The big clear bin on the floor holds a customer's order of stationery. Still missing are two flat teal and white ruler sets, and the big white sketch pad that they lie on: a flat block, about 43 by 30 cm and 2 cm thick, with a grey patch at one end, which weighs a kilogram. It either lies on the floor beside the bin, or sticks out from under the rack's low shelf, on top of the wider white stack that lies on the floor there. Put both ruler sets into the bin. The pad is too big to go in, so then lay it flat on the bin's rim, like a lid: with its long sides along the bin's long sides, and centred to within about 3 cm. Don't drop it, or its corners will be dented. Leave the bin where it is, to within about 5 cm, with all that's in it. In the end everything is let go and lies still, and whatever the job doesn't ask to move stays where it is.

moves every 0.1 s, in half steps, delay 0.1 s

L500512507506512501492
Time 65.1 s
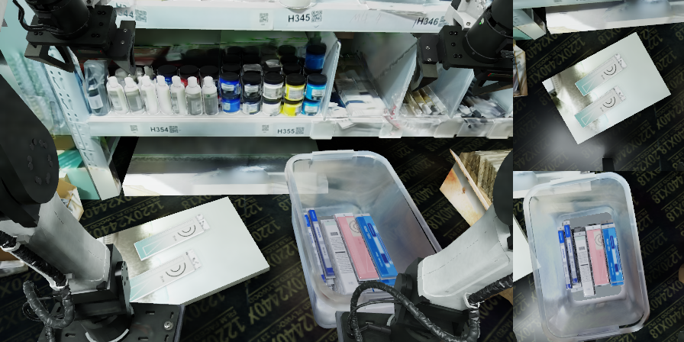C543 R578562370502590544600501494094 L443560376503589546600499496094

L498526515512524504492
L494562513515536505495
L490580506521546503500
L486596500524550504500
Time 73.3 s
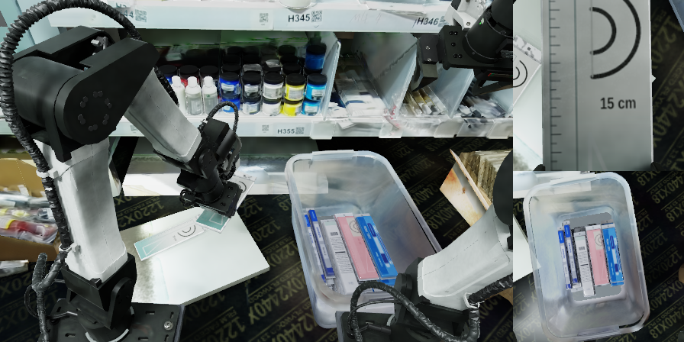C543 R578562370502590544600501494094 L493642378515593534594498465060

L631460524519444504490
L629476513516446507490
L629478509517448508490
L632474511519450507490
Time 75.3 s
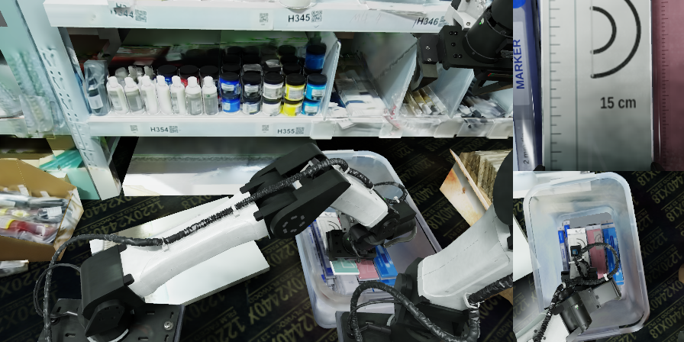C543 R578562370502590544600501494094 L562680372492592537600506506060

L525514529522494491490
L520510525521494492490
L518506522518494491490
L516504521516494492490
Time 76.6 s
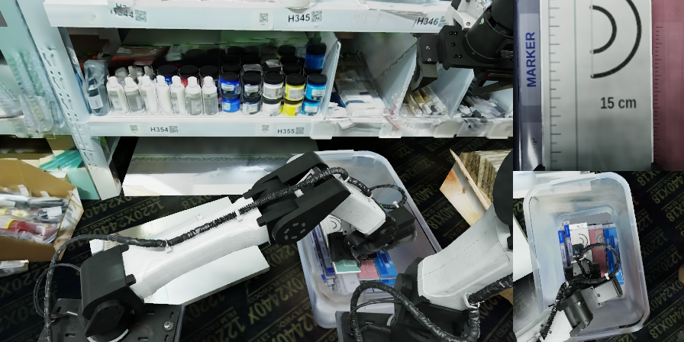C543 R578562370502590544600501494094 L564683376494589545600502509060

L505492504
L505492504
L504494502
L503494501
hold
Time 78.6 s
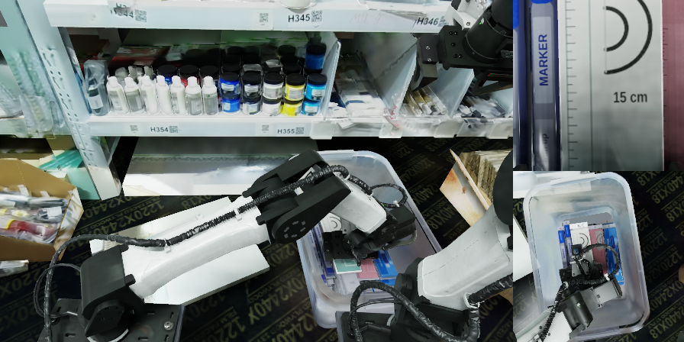C543 R578562370502590544600501494094 L561677375490589544599506509085

L516282507501504494500
L496300512504512491500
L475324516504520491500
L435376520503530493500
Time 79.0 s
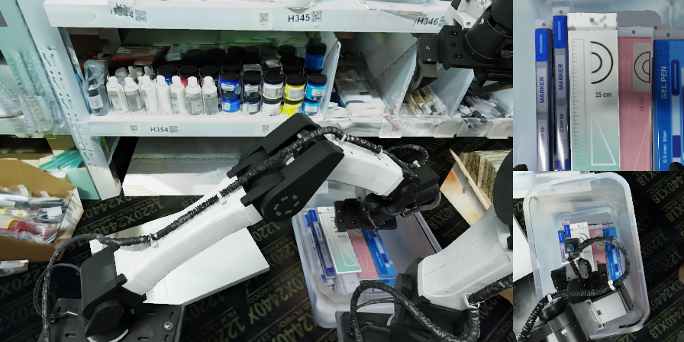C543 R578562370502590544600501494094 L563648376497588547600501506085

L419414530505534490500
L396452537504538491500
L390466539504544488500
L389468534503548486500
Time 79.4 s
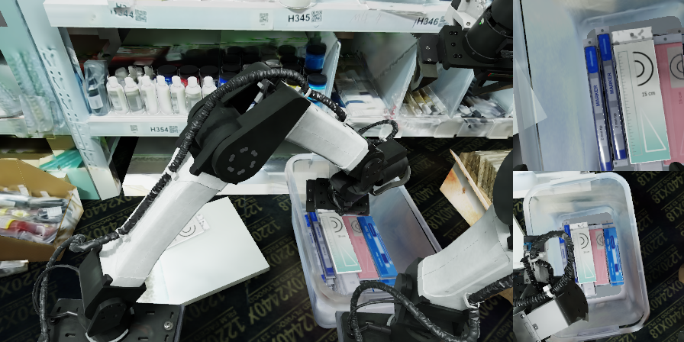C543 R578562370502590544600501494094 L541641378498589546600506493085

L391464533504552483500
L395462533505554482500
L393464532505556482500
L392472528507560484500
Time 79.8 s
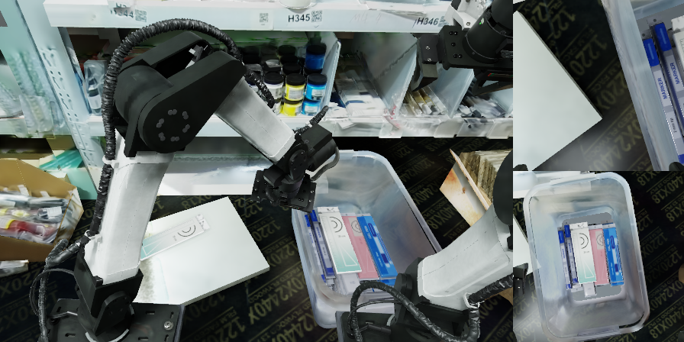C543 R578562370502590544600501494094 L515641382505590543597506476085

L394478527508562483500
L393488522511564484500
L396494518513568483500
L396504516514570484500
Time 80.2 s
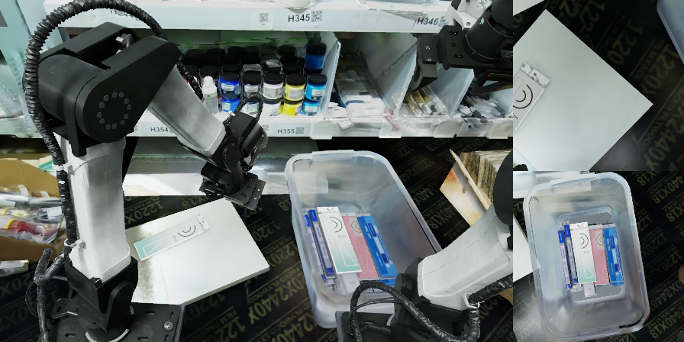C543 R578562370502590544600501494094 L488643384513591538591504459085

L398510515516570485500
L401522508516570485500
L401536501518572487500
L401556489513572487500
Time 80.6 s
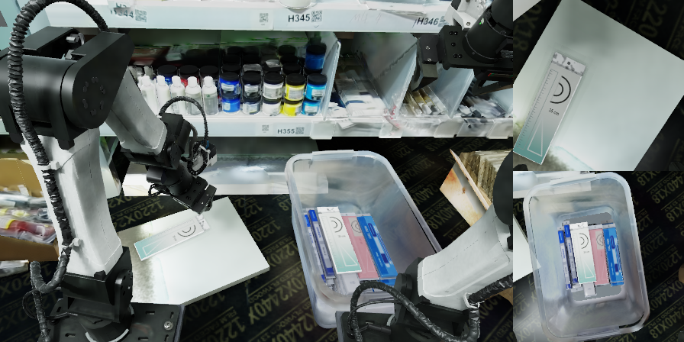C543 R578562370502590544600501494094 L464649386522591535581503442085

L402568476509570487500
L404564483510568486500
L402554498515564486500
L403562504515556486500
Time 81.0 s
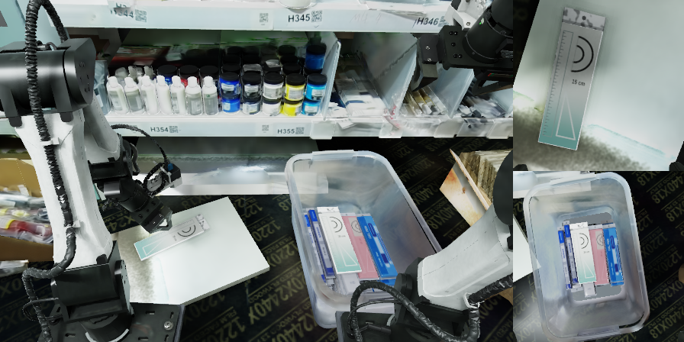C543 R578562370502590544600501494094 L444661383528592528569501428085

L409574498512550485500
L436586493509538485500
L460588492507526484500
L490574492505518482500
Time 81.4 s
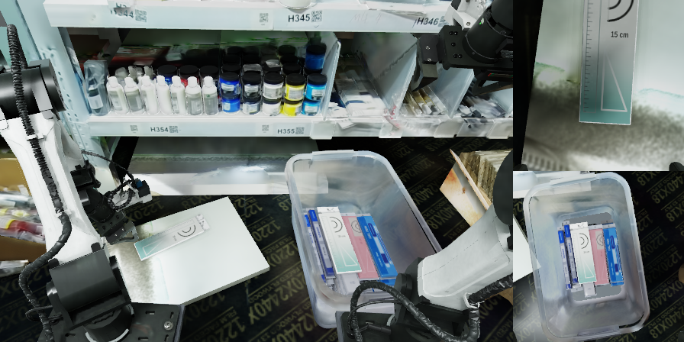C543 R578562370502590544600501494094 L423679385531592524556503417085

L504564495507510481500
L512542497507506481500
L514528500508504483500
L515510505511502484500
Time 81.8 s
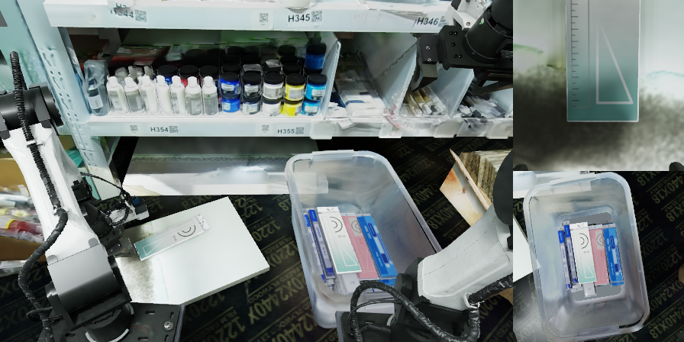C543 R578562370502590544600501494094 L421689383534592520553499415085

L515498509512502485500
L517492508512502485500
L517492508511502484500
L519492507511502484500
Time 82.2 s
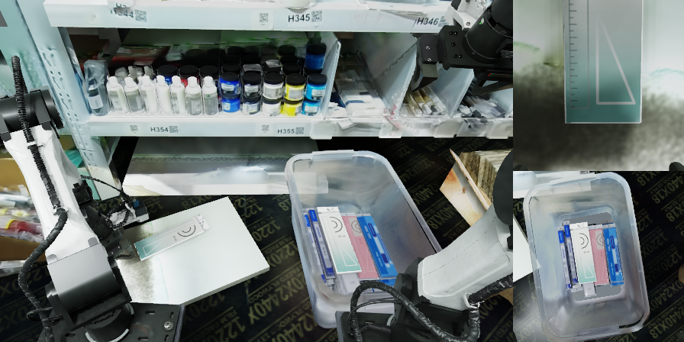C543 R578562370502590544600501494094 L421690383534592520553499415085

L518492505511502484500
L518492503508502486500
L517492501507502489500
L515494502504500491500
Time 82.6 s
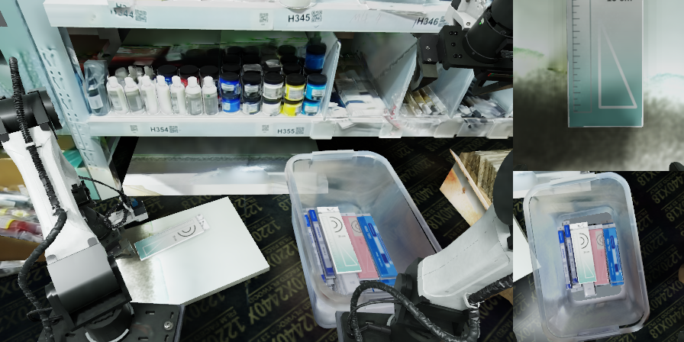C543 R578562370502590544600501494094 L422690384538590523553500415085

L512496500501500494500
L507500496
L506500494
L503502493
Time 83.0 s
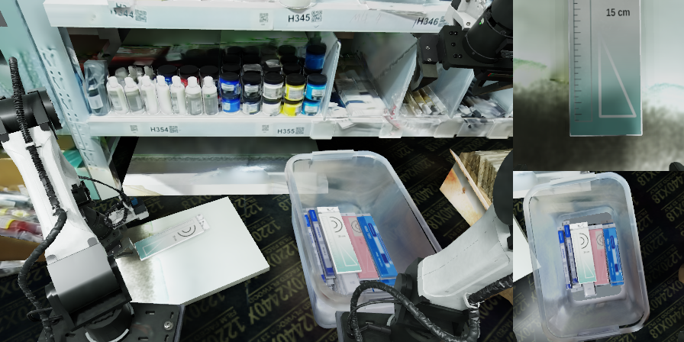C543 R578562370502590544600501494094 L423689384540588525552500415085

L503502493
L502502496
L502502496
hold
hold
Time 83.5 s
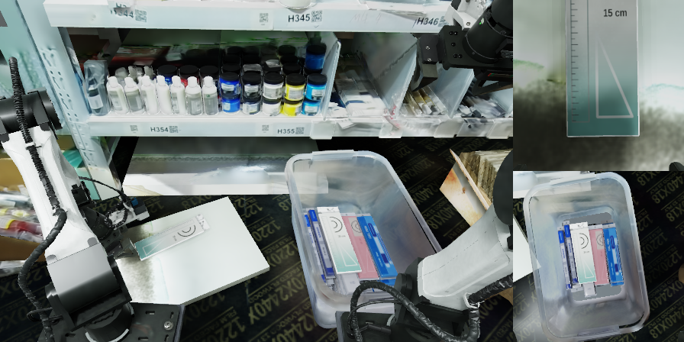C543 R578562370502590544600501494094 L423689384540588524552500415085

hold
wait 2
L506508510501496502500
L514514522501494502500
L527524532501494502500
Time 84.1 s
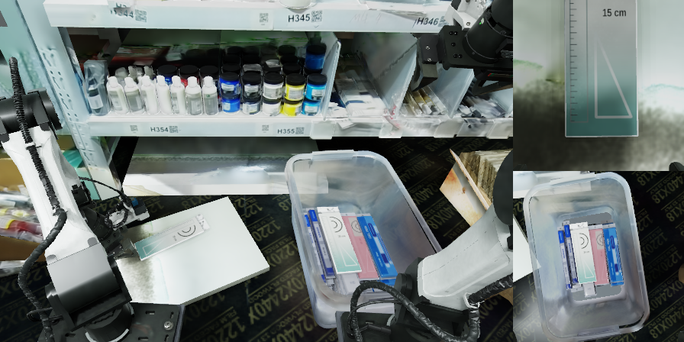C543 R578562370502590544600501494094 L424690384540588525553499415085

L540530541503494501500
L544534548504494502500
L541534554505494504500
L532528555507494503500
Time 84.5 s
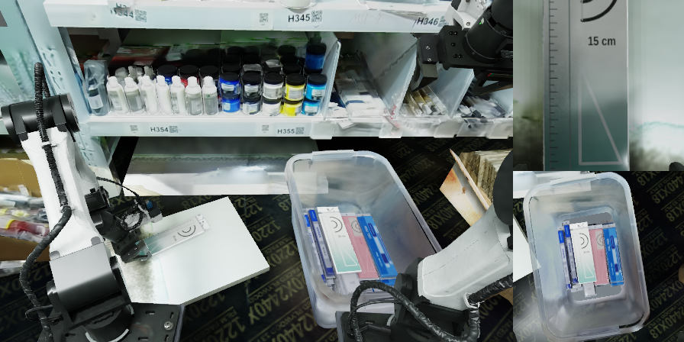C543 R578562370502590544600501494094 L434696386541588522553496415085

L524524553508496505500
L514520545508496505500
L510516541505496504500
L505512535505496504500
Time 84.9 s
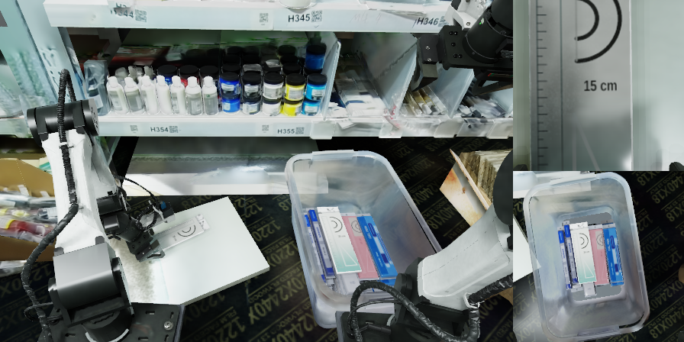C543 R578562370502590544600501494094 L439700390542588522552496415085

L501508532505498504500
L495504527505498504500
L492502524505498504500
L492502524506498506500
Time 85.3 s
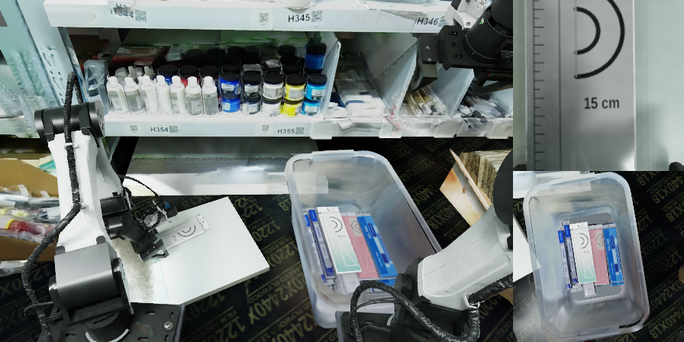C543 R578562370502590544600501494094 L440701391542588522553496415085

L492502524506498506500
L492502524505498504500
L492502521505498504500
L492502521505498504500
L492502521505498504500
L492500521505498504467
L492498521505498504467
L493498519503500505482
L495498510502500503492
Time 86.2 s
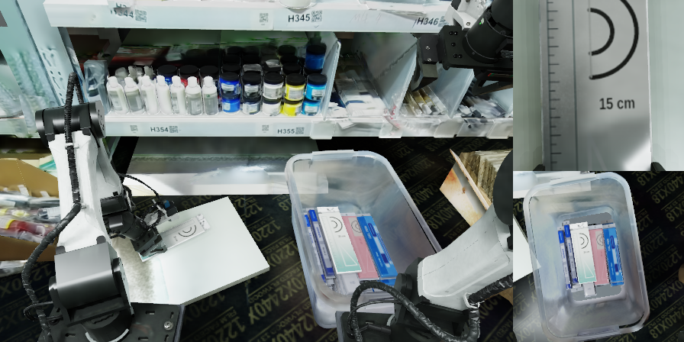C543 R578562370502590544600501494094 L440701393541588524553498415061

L495472508499496503492
L496448505497492502492
L513402509499480503490
L526360519502470503490
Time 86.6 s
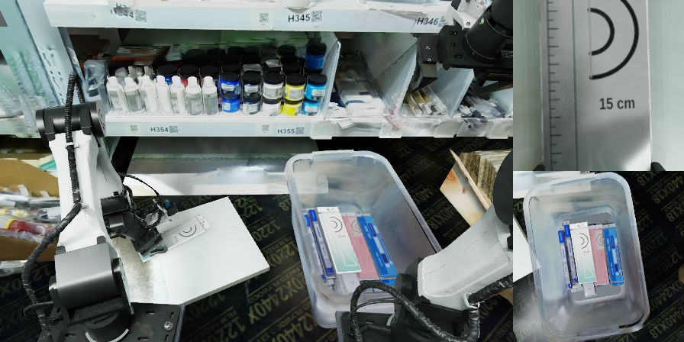C543 R578562370502590544600501494094 L441699390541589522556495417061

L551340529505458504490
L567346536508450505490
L581364520503444505490
L584376506500442504490
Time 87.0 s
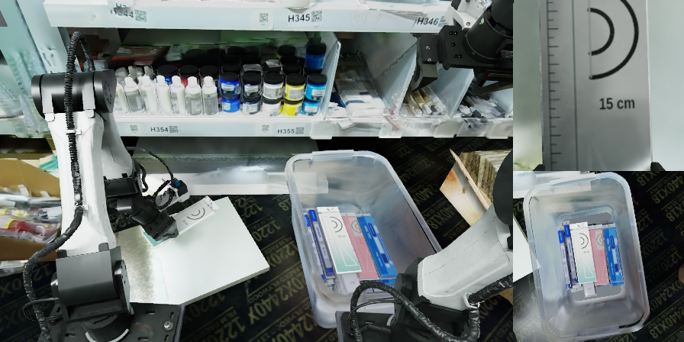C543 R578562370502590544600501494094 L454677389536590526569494427061

L578376503502440506490
L573374506503438508490
L574376508505436508490
L576384497504436510490
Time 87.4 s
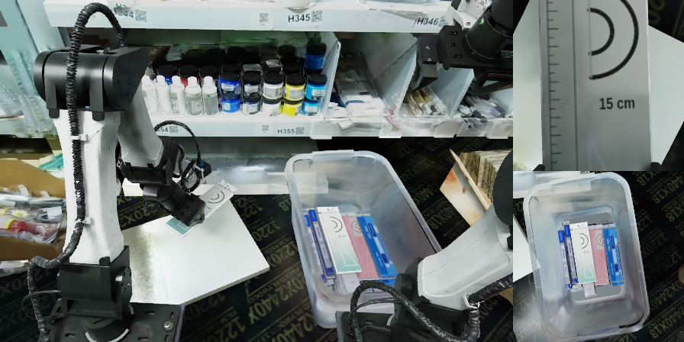C543 R578562370502590544600501494094 L469661388528591531581495441061

L583400485501436509490
L585412482501438509490
L596420491505440508490
L605418505511440507490
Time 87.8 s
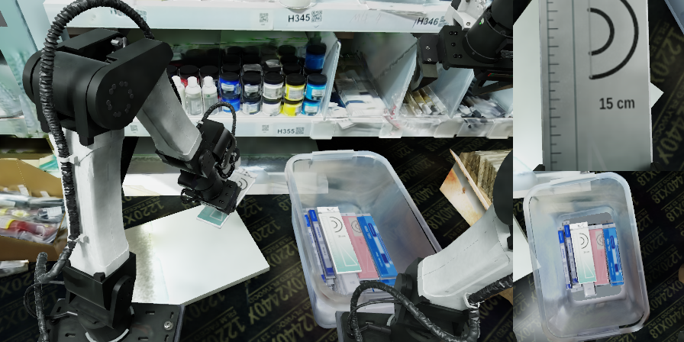C543 R578562370502590544600501494094 L491648383517592534592497460061

L613426507515444505490
L614440501513446506490
L609466493508448509490
L602484485506450513490
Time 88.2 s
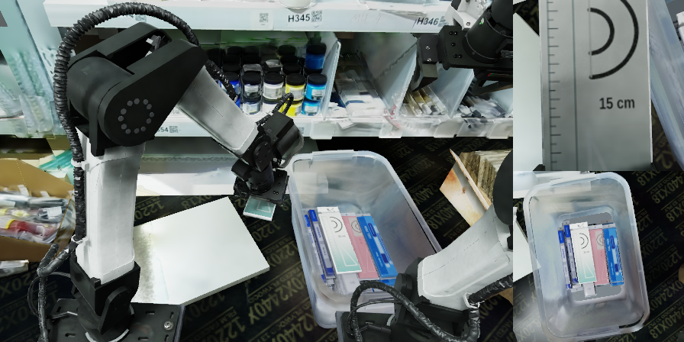C543 R578562370502590544600501494094 L517639382512591540597498476061

L598486483506452513490
L599480485507454515490
L600476489509456514490
L598476490509460514490
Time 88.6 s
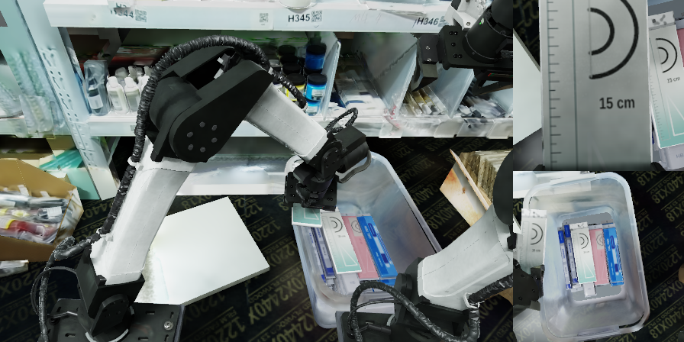C543 R578562370502590544600501494094 L542640377504591540600499492061

L591488495511464510490
L586500498513468509490
L570544506513474506490
L560580512514480503490
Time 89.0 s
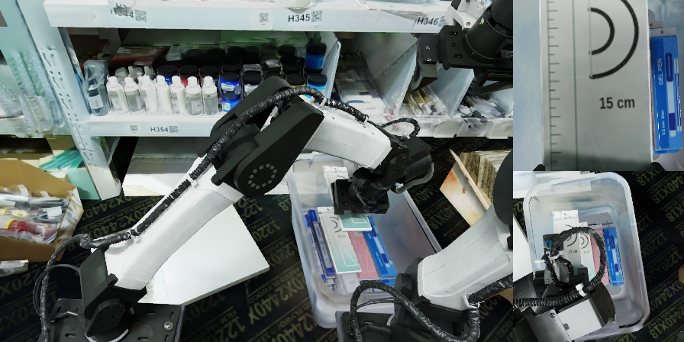C543 R578562370502590544600501494094 L564642375502591542600496505060

L523604514512488504490
L502610518512492504490
L493590523514494503490
L499578524514496500490
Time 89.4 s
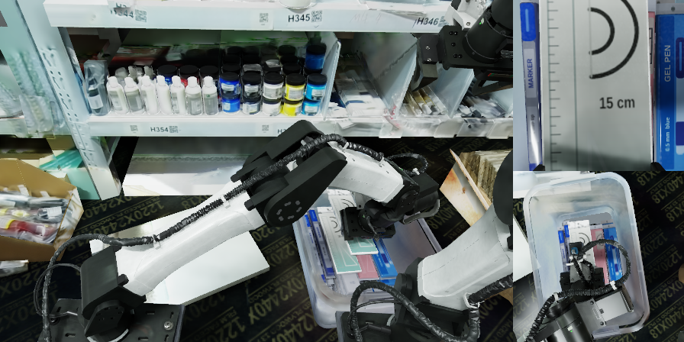C543 R578562370502590544600501494094 L567663373497591540600500508060

L496566524514496500490
L494556525514496503490
L497538525514496500490
L500526526514498500490
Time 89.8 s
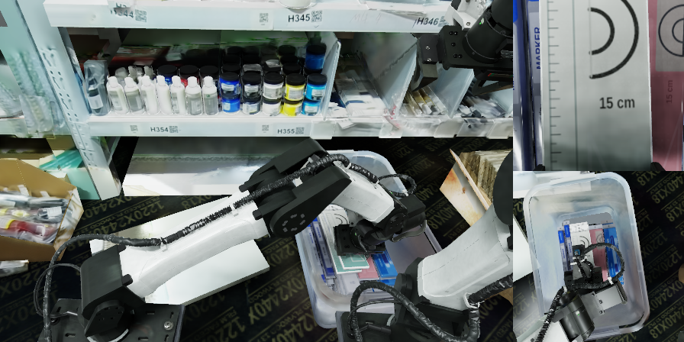C543 R578562370502590544600501494094 L565675372495592540600502508060

L505510527516498499490
L505502527516498499490
L503500524513498499490
L501498523512498500490
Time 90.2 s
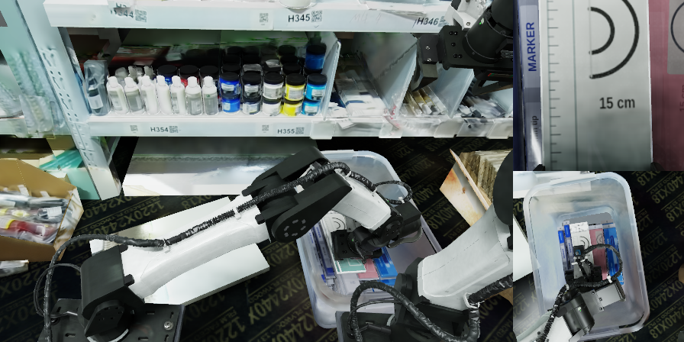C543 R578562370502590544600501494094 L565679373495591541600501508060

L498496520510498501490
L497496518511498502490
L497494518511498502490
L497494518509498504490
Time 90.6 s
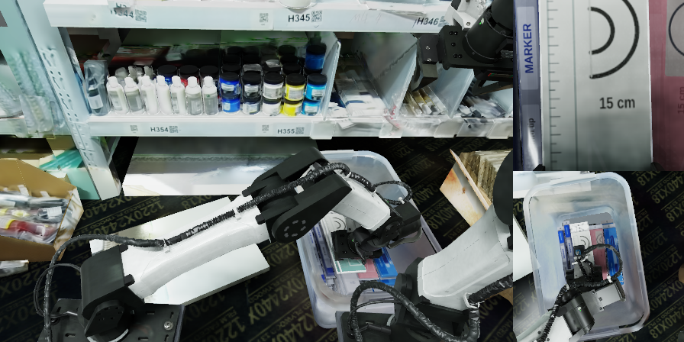C543 R578562370502590544600501494094 L565679373496591542600501508060

L497494518508498502490
L499492513507498500490
L499490510
L500492507
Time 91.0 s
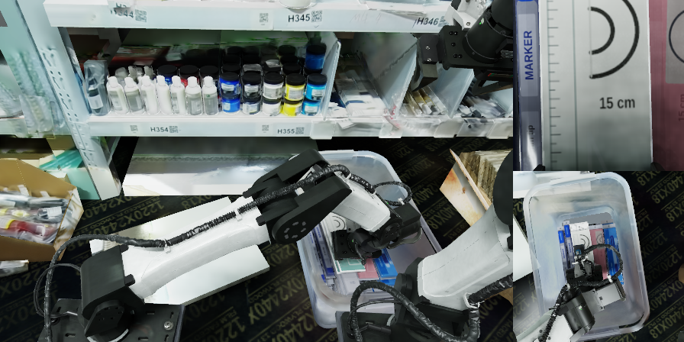C543 R578562370502590544600501494094 L565679375495589545600501509060

L500492504
L502494503
L501494502
L501496502
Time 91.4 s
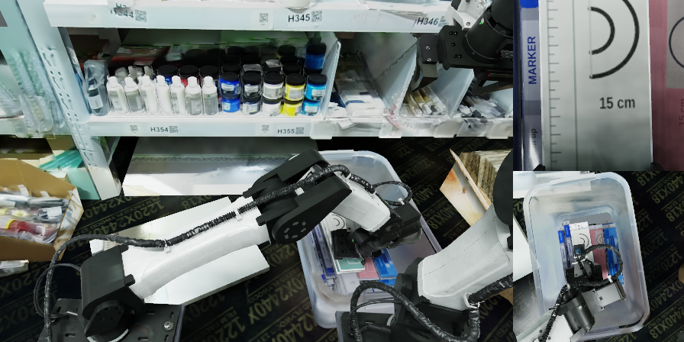C543 R578562370502590544600501494094 L565679375495589546600502509060

L501496502
L500496500
hold
hold
L500496500
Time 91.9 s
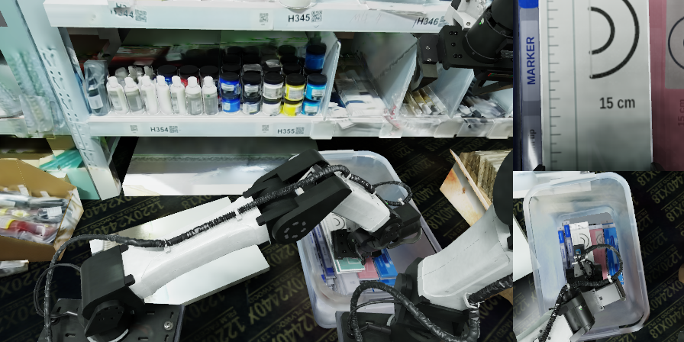C543 R578562370502590544600501494094 L565679375495589546600501509060

L503494501
L503492501
L503492501
L503494501
L504492502
L504492502
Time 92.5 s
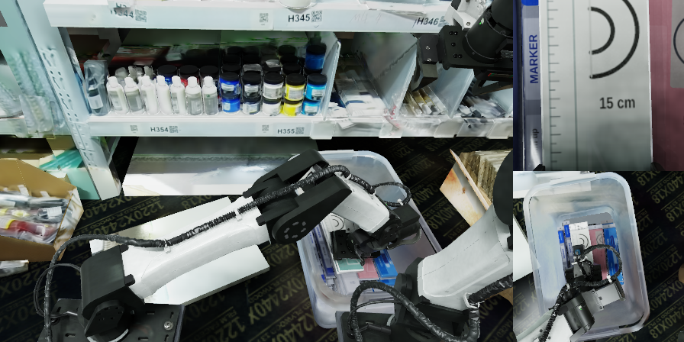C543 R578562370502590544600501494094 L564680375494589545600502509060

R500500500500500500494 L504492502500500500528
R500500500500500500494 L504492502500500500528
L504492502500500500519
L507492503
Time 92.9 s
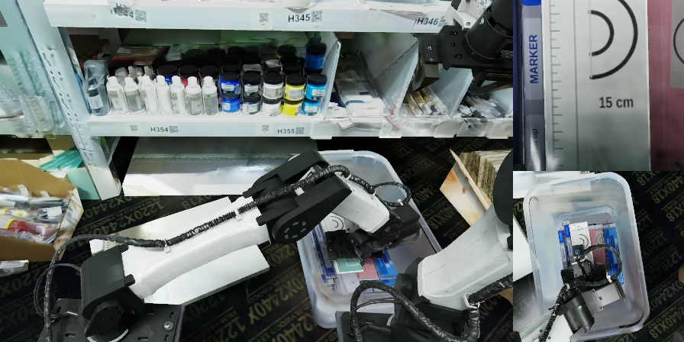C543 R578562370502590544600501494089 L564680375494589545600502509087

L507492503
L507494503
L494472499498500504500
L481452493496500509500
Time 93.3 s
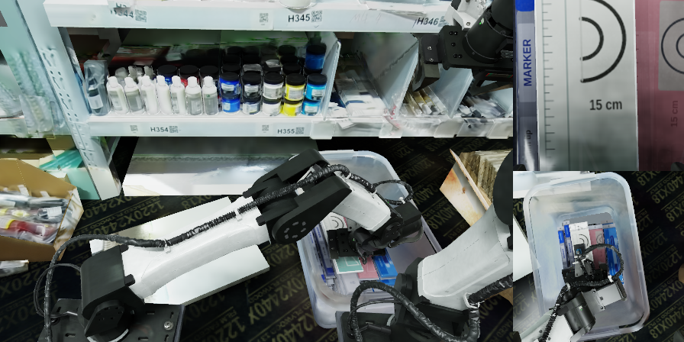C543 R578562370502590544600501494089 L566678376496589546600500509087

L475404490495502510500
L476364489495502510500
L484342493496504505500
L491342496497508502500
